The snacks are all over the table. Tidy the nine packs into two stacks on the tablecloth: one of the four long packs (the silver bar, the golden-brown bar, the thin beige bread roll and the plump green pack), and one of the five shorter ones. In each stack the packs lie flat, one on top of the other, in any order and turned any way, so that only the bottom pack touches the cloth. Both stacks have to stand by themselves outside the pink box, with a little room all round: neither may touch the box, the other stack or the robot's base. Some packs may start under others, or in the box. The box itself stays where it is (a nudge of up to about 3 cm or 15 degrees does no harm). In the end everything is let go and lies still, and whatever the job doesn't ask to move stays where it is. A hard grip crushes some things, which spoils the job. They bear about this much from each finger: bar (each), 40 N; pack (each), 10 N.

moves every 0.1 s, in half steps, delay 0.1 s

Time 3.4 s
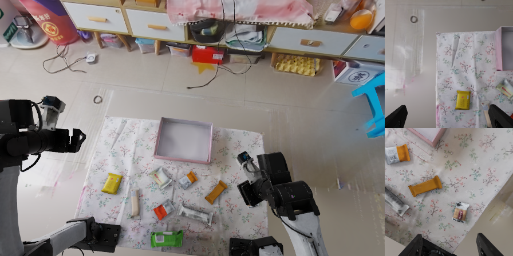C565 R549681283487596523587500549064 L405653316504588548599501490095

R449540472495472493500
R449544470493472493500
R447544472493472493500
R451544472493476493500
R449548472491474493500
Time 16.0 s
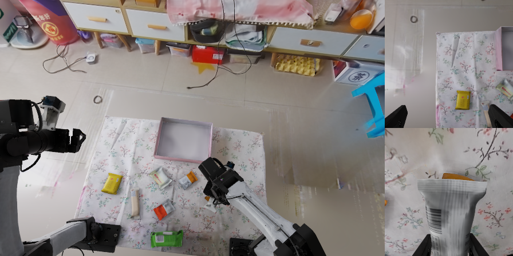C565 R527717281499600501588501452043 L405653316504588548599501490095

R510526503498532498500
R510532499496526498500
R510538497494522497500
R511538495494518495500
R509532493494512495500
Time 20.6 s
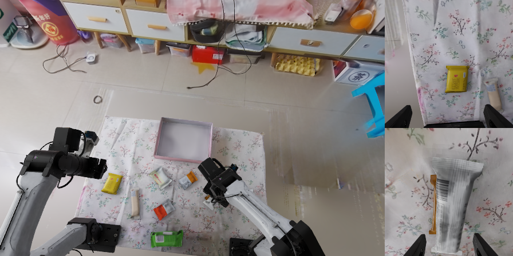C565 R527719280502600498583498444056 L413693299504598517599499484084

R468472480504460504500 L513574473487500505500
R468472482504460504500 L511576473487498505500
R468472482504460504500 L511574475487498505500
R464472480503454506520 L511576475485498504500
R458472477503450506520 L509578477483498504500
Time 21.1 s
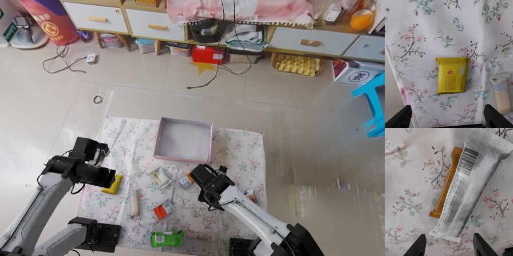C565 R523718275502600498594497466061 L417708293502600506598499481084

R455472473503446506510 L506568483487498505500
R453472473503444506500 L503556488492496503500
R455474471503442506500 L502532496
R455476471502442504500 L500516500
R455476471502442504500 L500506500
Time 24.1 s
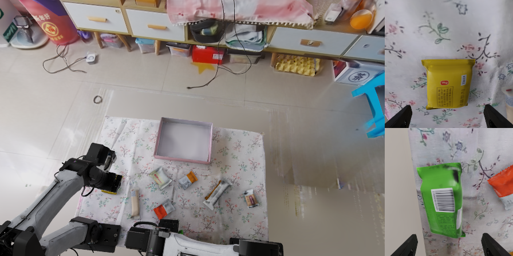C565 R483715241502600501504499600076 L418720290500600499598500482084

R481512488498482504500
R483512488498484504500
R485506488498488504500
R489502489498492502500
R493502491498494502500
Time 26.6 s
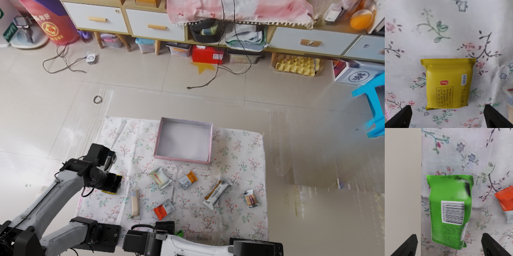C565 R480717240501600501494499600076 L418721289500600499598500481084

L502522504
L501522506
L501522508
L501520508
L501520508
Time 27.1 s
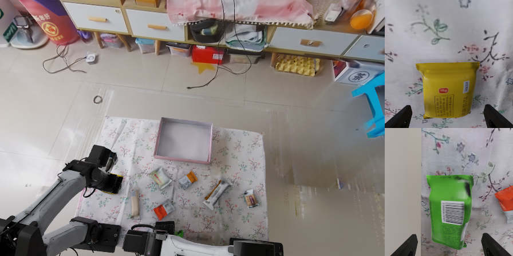C565 R480717240501600501494499600076 L418724289500600498598500481084

L501522506
L501522506
L501520506
L501518508
L501514508
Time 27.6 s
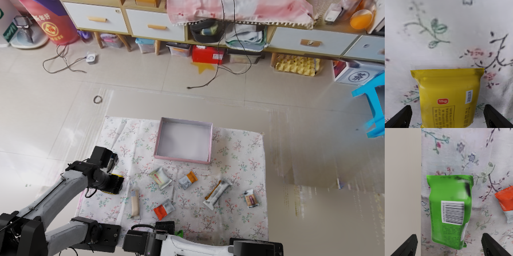C565 R480717240501600501494499600076 L418728289500600498598500481084

L501510506
L502508504
L502508504
L500506502
L500506502
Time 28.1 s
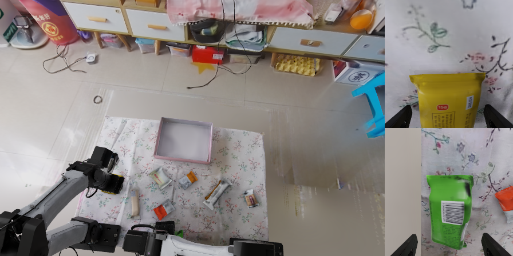C565 R480717240501600501494499600076 L418729290500600499598500481084

L500504502
hold
L500500500
hold
L500498500
L500496500
L500494500
L500492500
L502490500
L502490502
L502490502502500500476
L500490502502498500476
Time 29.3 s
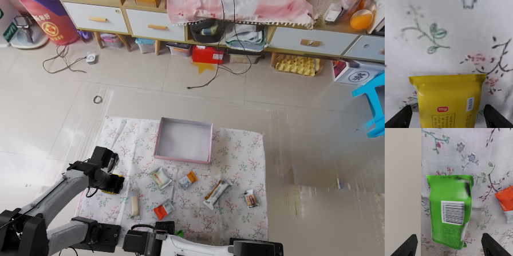C565 R480717240501600501494499600076 L418729290500600499598500481078

L500490502502498500488
L500490502
L502490504
L501492506
L501494506
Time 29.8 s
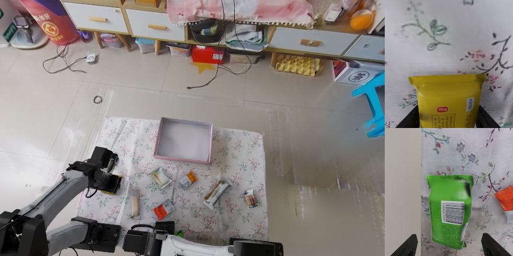C565 R480717240501600501494499600076 L418728289500600499598500481062

L501496506
L502496504
hold
hold
hold
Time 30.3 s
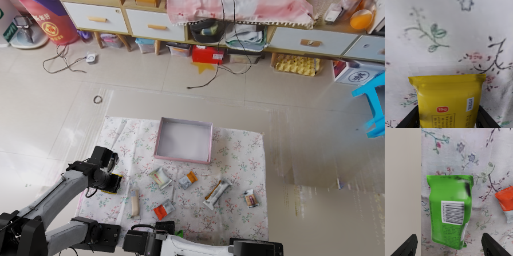C565 R480717240501600501494499600076 L418728290500600500598500481062

hold
L506478503500494500500
L512454503500488500500
L538448506500474500500
L560454503498462500500
L553478492492464499500
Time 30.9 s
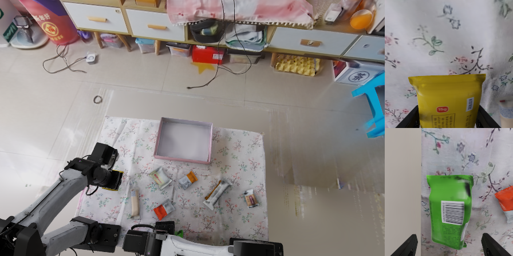C565 R480717240501600501494499600076 L421722292500600502599500485062

L555492492490454501500
L561500495490448501500
L555502498492456501500
L562502505494452499500
L566504505494448499500
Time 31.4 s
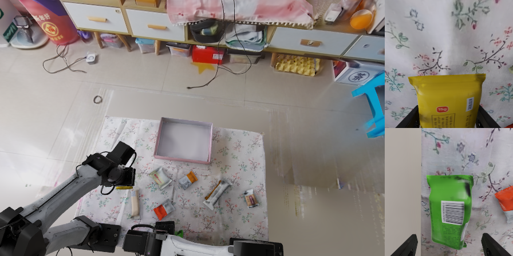C565 R480717240501600501494499600076 L436717293500600501600500507062

L558506505494454501500
L566506503496454502500
L568506506496450500500
L558506506496456502500
L562508505494454501500
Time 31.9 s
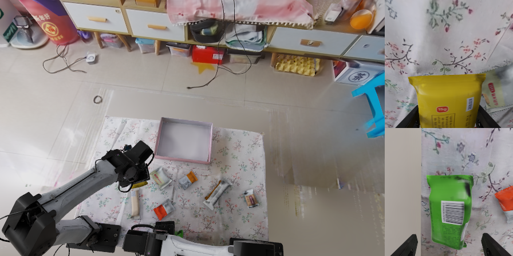C565 R480717240501600501494499600076 L450716295501600501595499532062

L562512505494452501500
L556512504494458501500
L550518500494460501500
L540520501494464503500
L536522500494468503500
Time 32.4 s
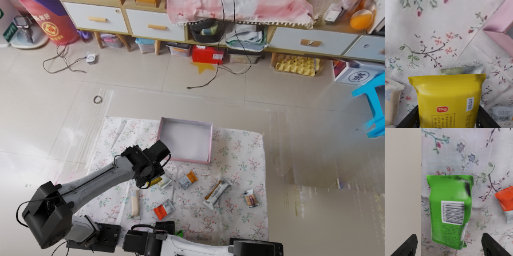C565 R480717240501600501494499600076 L462716297501600501585498553062

L530524499494474503500
L523522496494478503500
L512518497496484502500
L508522497496488502500
L504526496496490502500
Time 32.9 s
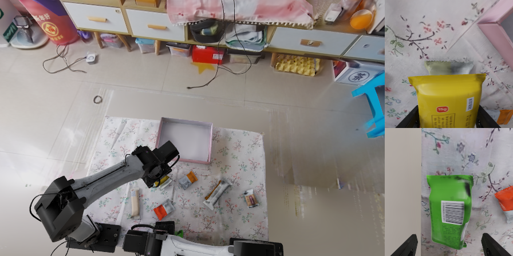C565 R480717240501600501494499600076 L468717298501600501577499564062

L506530497494492503500
L506534497494492503500
L506536497494494503500
L504528496496496502500
L502522496
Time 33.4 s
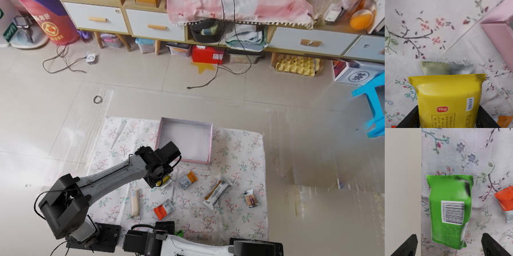C565 R480717240501600501494499600076 L469720298501600501574499568062

L501520494
L497520492494498503500
L497520492494500503500
L495520491494500503500
L495518491494500503500
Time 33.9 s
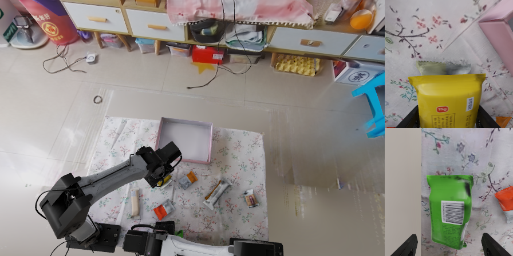C565 R480717240501600501494499600076 L470721298501600501573499568062

L495512493
L495508493
L494506495
L494504497
L496502498
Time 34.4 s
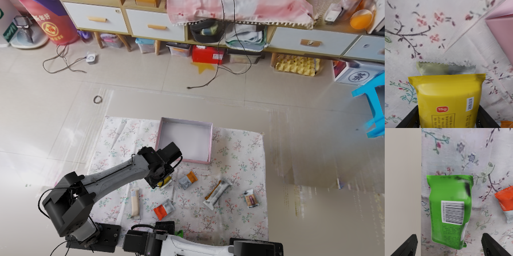C565 R480717240501600501494499600076 L470722298500600499573501568062

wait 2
L500504500
L504506500
L504508500
L504508500
L504504502
L504502500
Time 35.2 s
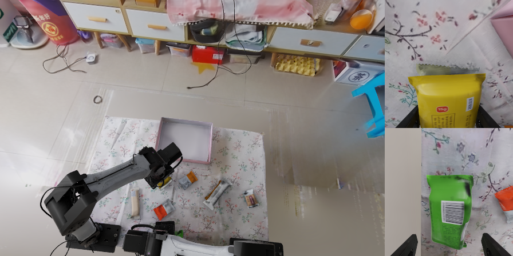C565 R480717240501600501494499600076 L470724297499600498573502568062

L504500500
hold
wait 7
L500500502502500500506
L500500502502500500506
hold
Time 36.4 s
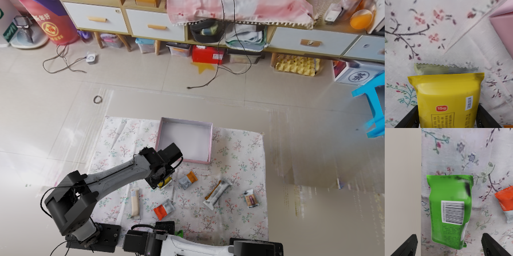C565 R480717240501600501494499600076 L470724297500600498573501568063

hold
hold
hold
L498500500500500502508
L500498500500500502508
L500498502500500502505
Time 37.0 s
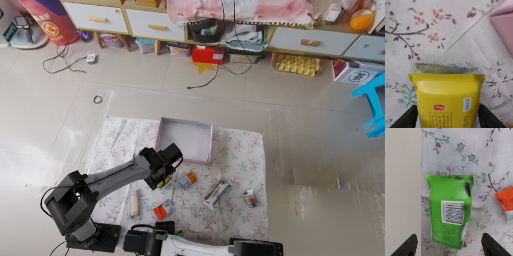C565 R480717240501600501494499600076 L470724297500600498573501568070

hold
hold
hold
L500470502
L502442502
L476432501502510498500
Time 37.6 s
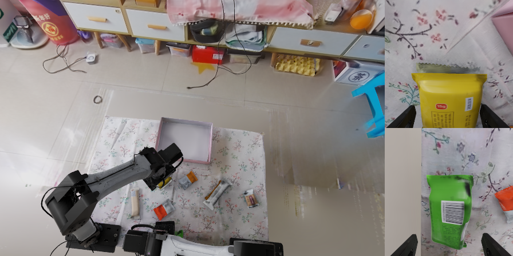C565 R480717240501600501494499600076 L470723297499600498573503568075

L446432496502518498500
L421434489502528498500
L431454490500522500500
L429466490500526502500
L425476488498530502500
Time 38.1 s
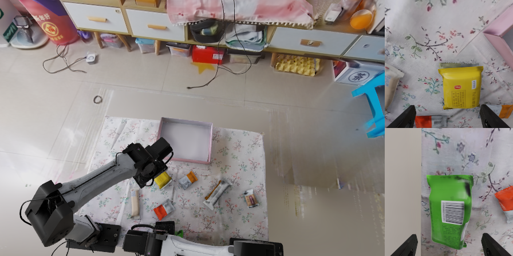C565 R480717240501600501494499600076 L462712297500600500579500562075

L409472488498534500500
L429472490500528498500
L433470490502530498500
L429474488500534498500
L411474486500534500500
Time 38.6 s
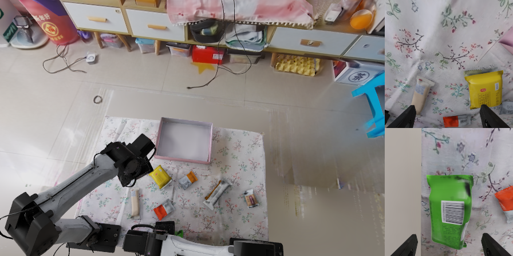C565 R480717240501600501494499600076 L449708296499600499587501550075

L431478488500528498500
L435476487502532498500
L431478486500536498500
L419478487500534498500
L437480487500530498500
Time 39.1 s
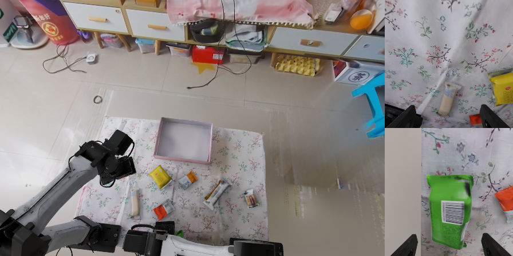C565 R480717240501600501494499600076 L434703296499600499593501537075

L451486486500530498500
L457490487500528498500
L457492489502524498500
L463490490502520498500
L471492491502520498500
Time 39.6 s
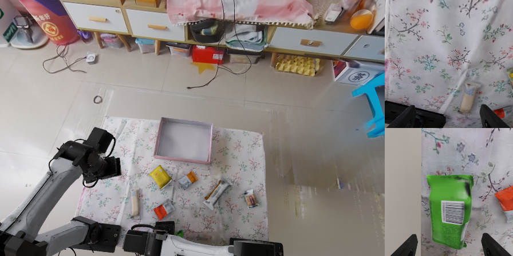C565 R480717240501600501494499600076 L423700295499600498597501526075

L479494494502516498500
L483498494504512498500
L484500496504512496500
L482502496504510496500
L480504498504510496500
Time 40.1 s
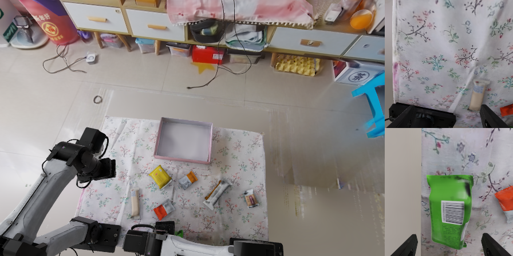C565 R480717240501600501494499600076 L419700294499600497598501519075

L486504496504508496500
L492502499506508497500
L498500502506506497500
L500498502508504497500
L500498504508502497500
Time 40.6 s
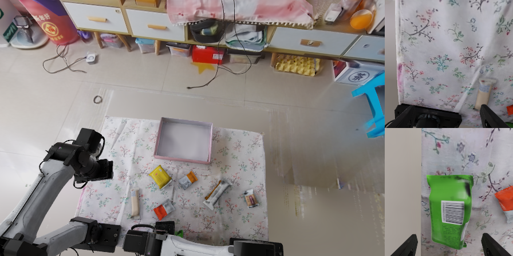C565 R480717240501600501494499600076 L417701293499600496599502516075

L500498504508502497500
L500498504506502497500
L500500504
hold
hold
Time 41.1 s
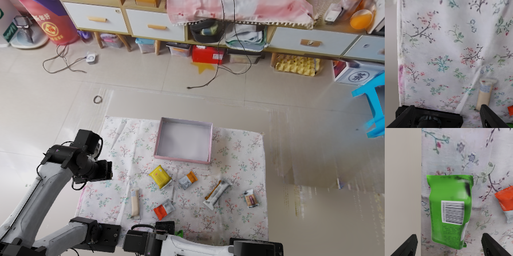C565 R480717240501600501494499600076 L417701293499600499599501515075

hold
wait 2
R500504500500502500500
R502510500
R502514502500504500500
R500518502
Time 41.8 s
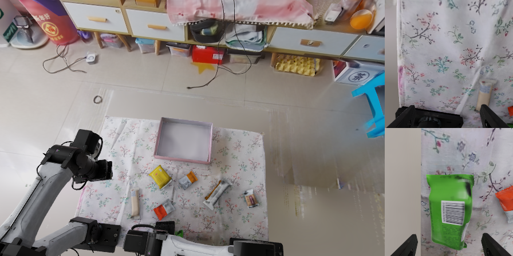C565 R481717240501600501494499600076 L417701294500600499599500514075

R498518502
R496520500
R496520500
R494522501
R496524502
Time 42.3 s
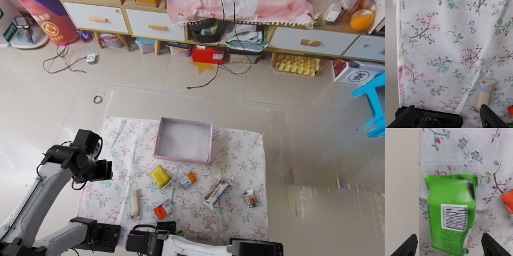C565 R481720240501600501494499600076 L417701294500600499599500514075

R498526502
R498530500
R498530500
R498532500
R500536500
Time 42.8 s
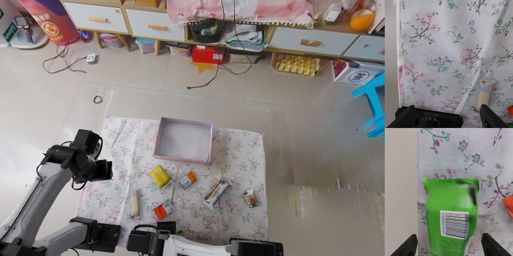C565 R481722240499600501494499600076 L417701294500600499599500514075

R502538500
R502538500
R500536500
R500534500
R500534500
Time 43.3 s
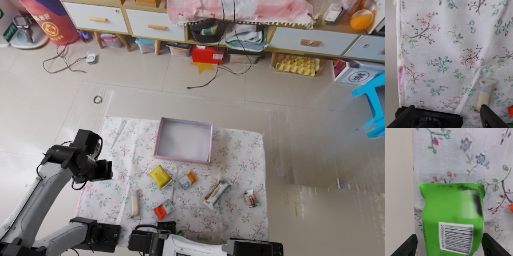C565 R481725240499600501494499600076 L417701294500600499599500514075

R502528500
R502524500
R502522500
R502520500
R504520498498504496500
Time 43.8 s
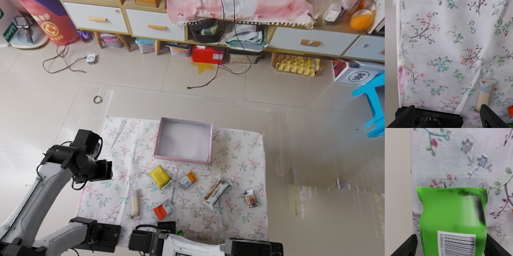C565 R480727240498600501494499600076 L417701294500600499599500514075

R504518498
R502510500
hold
R500500500
hold
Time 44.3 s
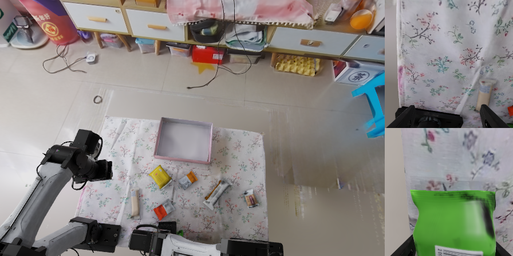C565 R481729240500600501495499600076 L417701294500600499599500514075

hold
hold
R500500500500498500476
R502500500500498500476
R502500500500498500488
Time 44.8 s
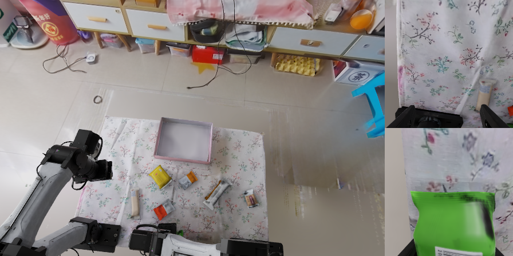C565 R481729240500600500496500600060 L417701294500600499599500514075

hold
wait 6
R508474505502494498500
R513448510502490498500
R533438528502480498500
R545430543502474502500
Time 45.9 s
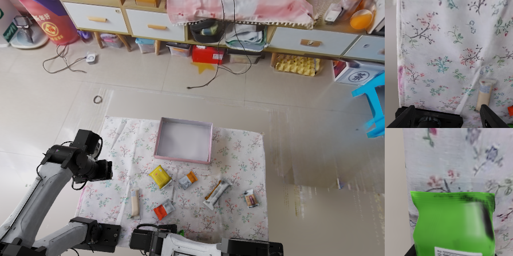C565 R482729240501600500494500600055 L417701294500600499599500514075

R552430556501468506500
R544450537502474502500
R548464536500470500500
R554472538500466498500
R565470548500462500500
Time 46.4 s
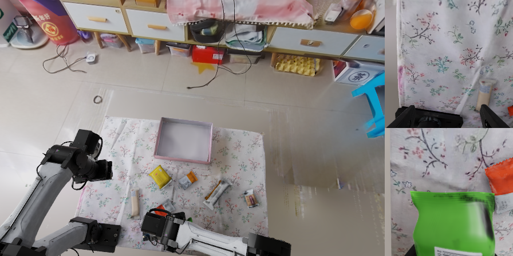C565 R492720250501600501479500598055 L417701294500600499599500514075

R546468537500470502500
R542468537502468504500
R548472540502464502500
R563472549500462502500
R548472538502470502500
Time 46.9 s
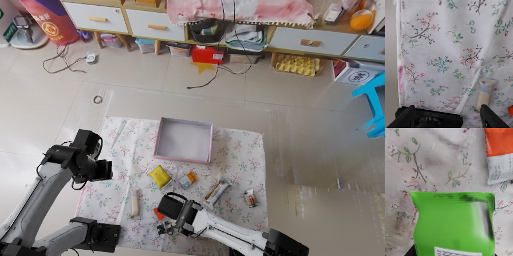C565 R503717260501600500464500593055 L417701294500600499599500514075

R546472535502466502500
R550474536500462500500
R563472547500460500500
R548474536500468500500
R549478532500464500500
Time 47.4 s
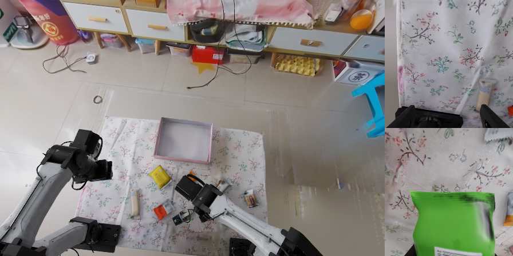C565 R514715270501600501450500587055 L417701294500600499599500514075

R553480534500462500500
R562482543500462500500
R547482531500468500500
R536490522500468500500
R530498517500470500500
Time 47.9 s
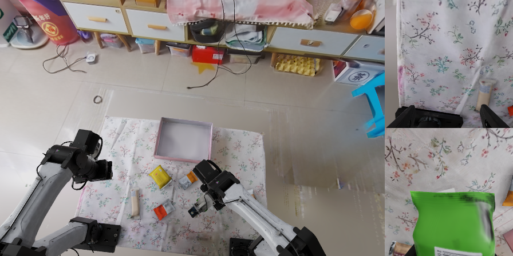C565 R524714279501600501437500577055 L417701294500600499599500514075

R528502517500474500500
R524502519502478502500
R514500518502482502500
R509504511502486502500
R503506508502490502500
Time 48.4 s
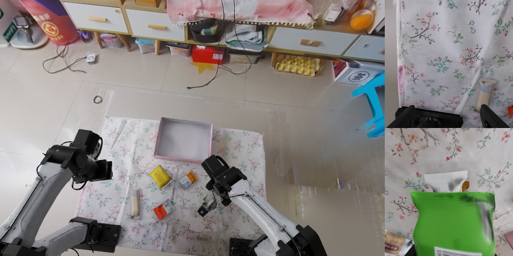C565 R530715282501600500428501569055 L417701294500600499599500514075

R500512502500492502500
R500512504500494500500
R498514504
R498510504
R498504504
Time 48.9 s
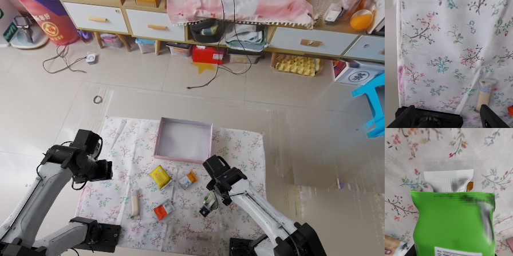C565 R530719283501600501425500566055 L417701294500600499599500514075

R498498504
R500496502
R500496500
R500496500
R500496500
hold
R500496500
R500496500
R500496500
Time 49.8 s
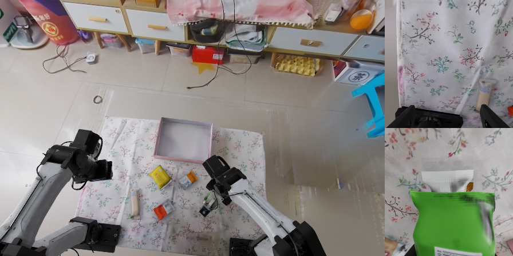C565 R530719283501600501425500566055 L417701294500600499599500514075

R498496502
R498496504
R498496504
hold
hold
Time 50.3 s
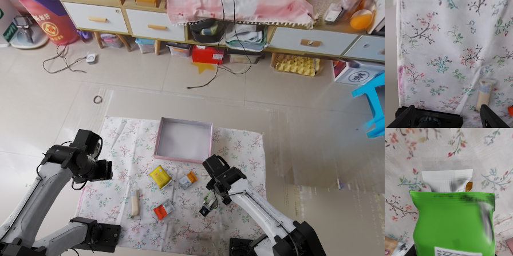C565 R530719283501600501425500566055 L417701294500600499599500514075

hold
R500506498
R500512498
R502512498
R502514498
R502516496
R502516496
R503516494
R502514496
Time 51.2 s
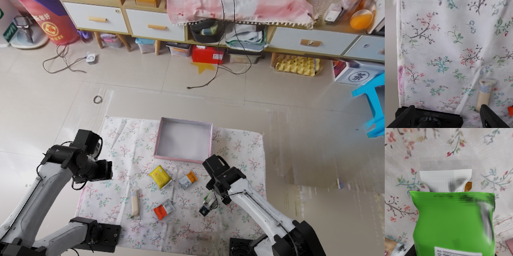C565 R530719283501600501425500566055 L417701294500600499599500514075

R503512494
R503512494
R503512494
R502508496
R500504498
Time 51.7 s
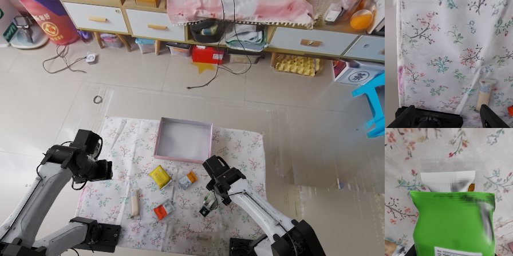C565 R530720283501600501425500566055 L417701294500600499599500514075

hold
hold
hold
hold
R500500500500498502506
R500500500500498502506
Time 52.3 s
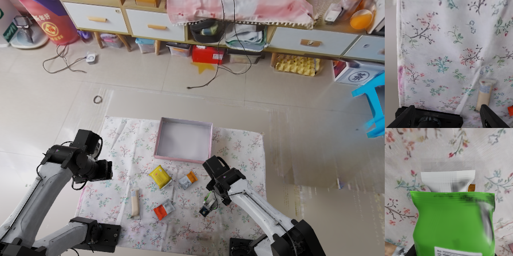C565 R530721283501600501425500566055 L417701294500600499599500514075

hold
hold
hold
hold
R498498500500500502508
